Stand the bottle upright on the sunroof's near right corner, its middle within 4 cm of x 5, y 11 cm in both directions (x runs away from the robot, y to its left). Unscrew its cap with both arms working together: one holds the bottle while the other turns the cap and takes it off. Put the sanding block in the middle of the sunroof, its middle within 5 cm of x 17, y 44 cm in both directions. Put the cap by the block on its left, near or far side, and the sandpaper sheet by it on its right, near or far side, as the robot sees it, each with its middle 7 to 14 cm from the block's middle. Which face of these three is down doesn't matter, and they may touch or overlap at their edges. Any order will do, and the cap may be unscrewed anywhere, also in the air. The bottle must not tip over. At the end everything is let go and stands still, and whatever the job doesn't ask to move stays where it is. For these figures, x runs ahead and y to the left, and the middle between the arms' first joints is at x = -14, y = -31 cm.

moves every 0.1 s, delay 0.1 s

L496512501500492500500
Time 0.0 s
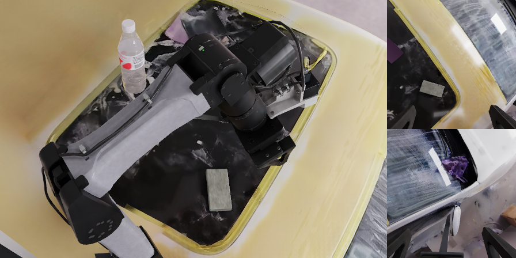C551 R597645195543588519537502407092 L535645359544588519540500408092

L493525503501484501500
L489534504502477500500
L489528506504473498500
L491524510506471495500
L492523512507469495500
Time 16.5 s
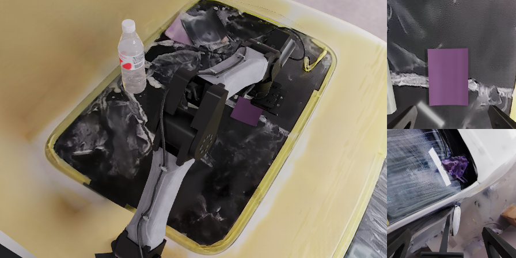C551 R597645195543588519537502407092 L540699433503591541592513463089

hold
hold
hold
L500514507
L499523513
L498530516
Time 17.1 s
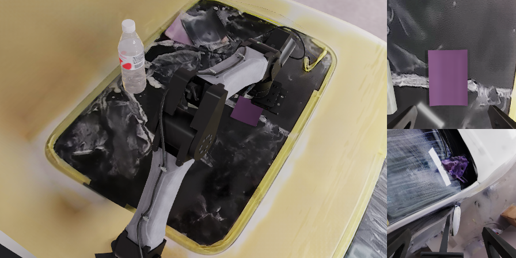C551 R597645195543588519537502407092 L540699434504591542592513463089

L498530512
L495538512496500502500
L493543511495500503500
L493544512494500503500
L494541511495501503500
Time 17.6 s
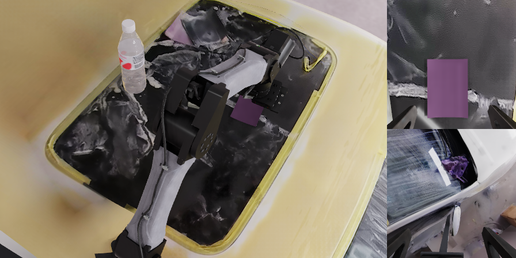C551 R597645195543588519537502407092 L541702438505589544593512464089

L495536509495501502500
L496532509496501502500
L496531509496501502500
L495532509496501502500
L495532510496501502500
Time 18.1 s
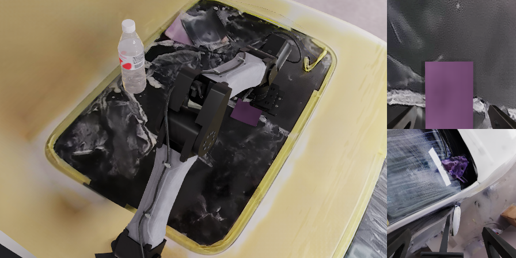C551 R597645195543588519537502407092 L540707439504590544593513464089

L495529509497501501500
L496526507497501501500
L496524506496501501500
L496525504496501502500
L495525503495501502500
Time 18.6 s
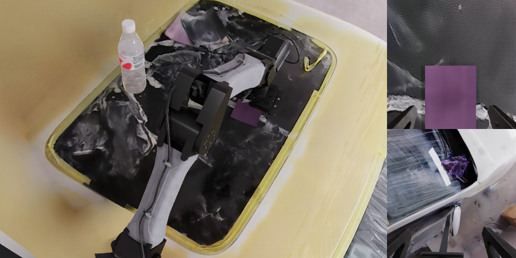C551 R597645195543588519537502407092 L540708441505589545593513465089

L495525503495501502500
L496522503496501502500
L498512502
L501503501
L501503500
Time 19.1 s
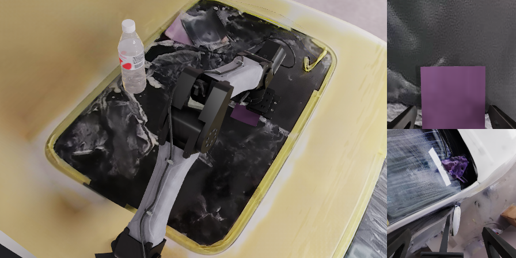C551 R597645195543588519537502407092 L539713442504591541592513463089

L500503499
L500503499
L499503498
L499503498
L499503498
L499503498
L499503498
L499503498
L499503498
L499503498
L499503498
L499503498499500500494
L499503498499500500494
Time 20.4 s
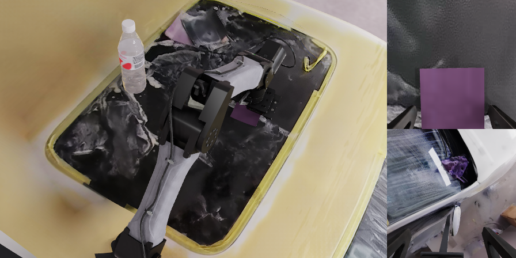C551 R597645195543588519537502407092 L539713442504591542592513463088

L499503498499500501488
L499503498499500501488
L499503497499500501488
L499503497499500501488
L499503497499500501488
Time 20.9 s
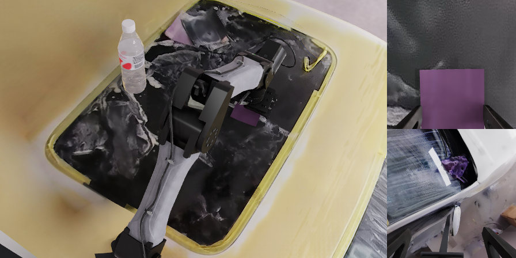C551 R597645195543588519537502407092 L540713442504591542592513463073

L499503497499500501494
L499503497499500501494
L499492496499500501494
L500481495499500501504
L493473489499501500500
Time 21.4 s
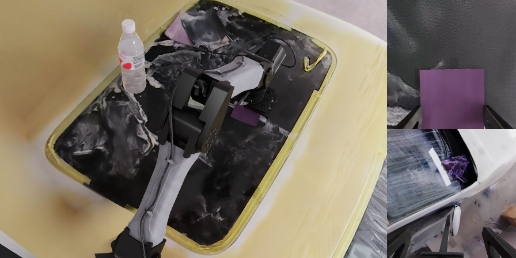C551 R597645195543588519537502407092 L540713442504591542592513463073

L486466484499503500500
L477467479500504500500
L472468476501506499500
L478467486503504498500
L484473496505503496500
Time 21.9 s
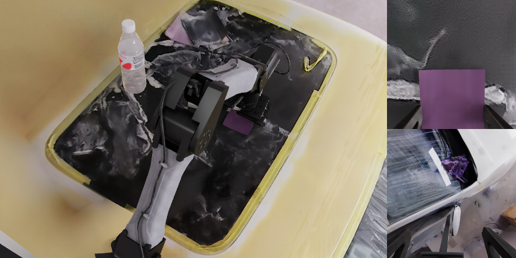C551 R597645195543588519537502407092 L533713433502593536590514459073

L491478502506503496500
L492480501506503496500
L492484504506502497500
L492487505505500497500
L492490506504499498500
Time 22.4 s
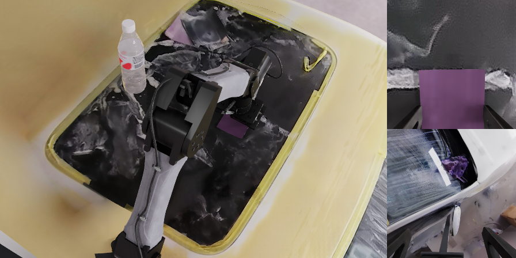C551 R597645195543588519537502407092 L531713432506592538589513456073

L491493505503499498500
L490496505
L490499505
L490501505
L490501505
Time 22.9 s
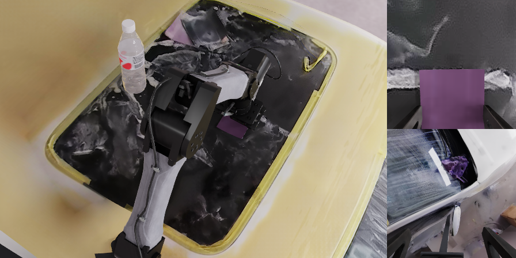C551 R597645195543588519537502407092 L531713432507592540589513456073

L490501505
L490501505
L490501505
L490501505
L490501505
L490501505
L490501505
L490499505500498499519
L490496504500498499519
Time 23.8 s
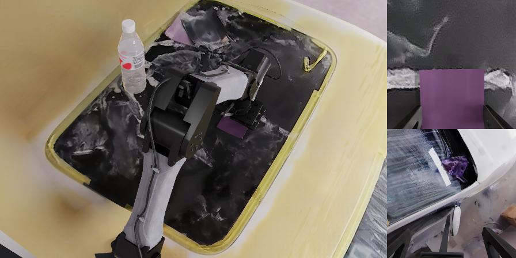C551 R597645195543588519537502407092 L531713432507591540589513456076

L490493503500498500512
L491489501
L491476497
L491462494
L487439492502498498500
L484417491505498496500
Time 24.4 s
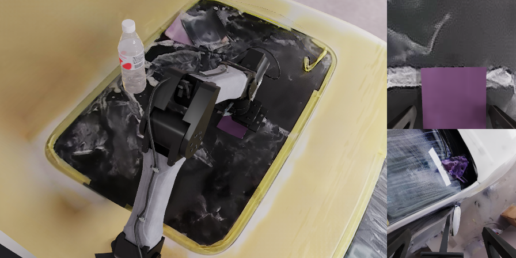C551 R597645195543588519537502407092 L529713429504593536588513455091

L489419498508498494500
L497428506511499493500
L495426505511499493500
L489418500511499493500
L490421502511499493500
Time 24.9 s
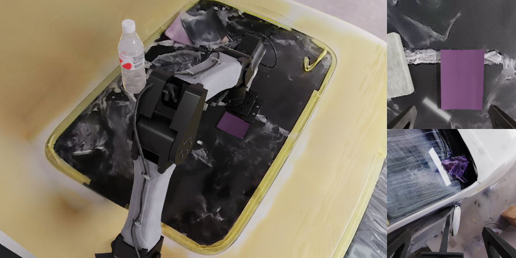C551 R597645195543588519537502407092 L525700427504593536589513457091

L495428505512499492500
L493424503512500492500
L488416498511500492500
L488421499512500493494
L486407497514500492494
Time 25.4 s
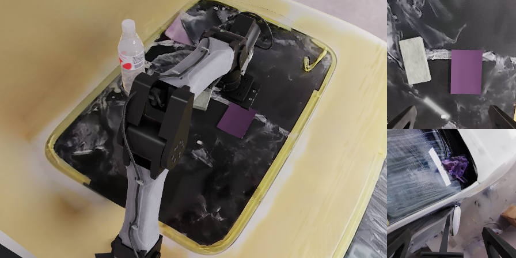C551 R597645195543588519537502407092 L521684427506592539591511459090

L490426495512501493494
L487419494512500493500
L481413492512500493494
L484421493512500493495
L479415491513500492500
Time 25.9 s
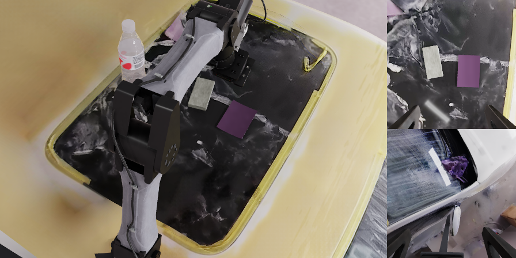C551 R597645195543588519537502407092 L517665427509589545592510461080

L467420489512500493495
L472430491511501494495
L463431493512500494500
L463444492511502494495
L457448496512502494495
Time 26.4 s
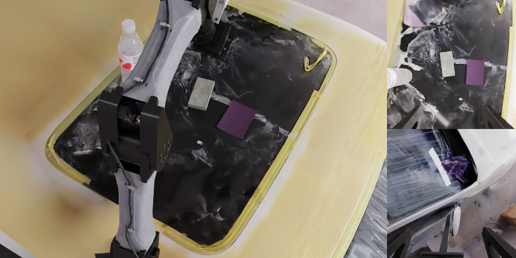C551 R597645195543588519537502407092 L506649428511586550593508465074

L455456498512502494500
L471457495513504495500
L475458496515505495495
L473461497516505495495
L465464501517504495500
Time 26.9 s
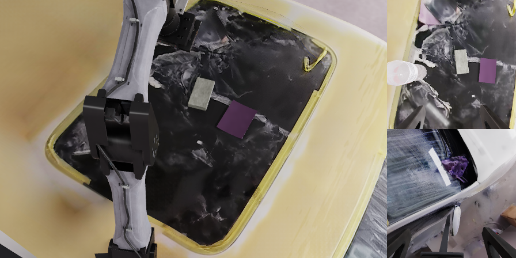C551 R597645195543588519537502407092 L490647430513585550594505467068

L471464503517503496500
L474464507518504497500
L475464508519504497500
L470466509519504497500
L473465508518503497500
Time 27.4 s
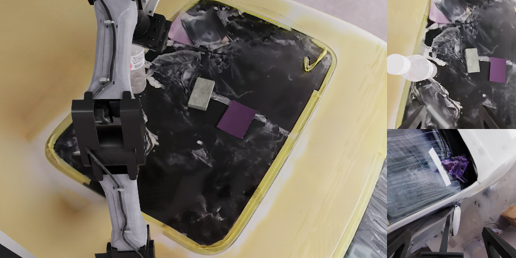C551 R597645195543588519537502407092 L473650432516583553595501469067

L479463508519504498500
L486465508518505499500
L486468507517504499500
L486468507516504500500
L489469507515503500500
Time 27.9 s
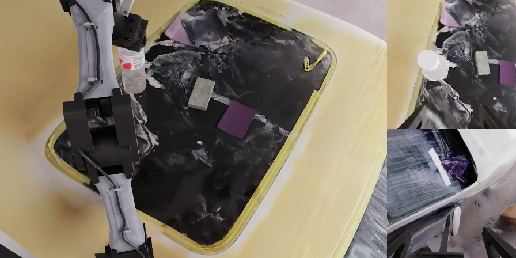C551 R597645195543588519537502407092 L464649434518580558595500470067

L492469506514503500500
L494471507514503500500
L493472507513503501500
L492473507513503501500
L492475507512503501500
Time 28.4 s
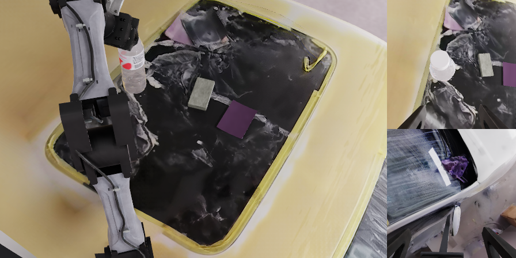C551 R597645195543588519537502407092 L461648435519578560595500469067

L495475507512503501500
L498475507511502501500
L500473506511502501500
L500473506511502501500
L500473506511502501500
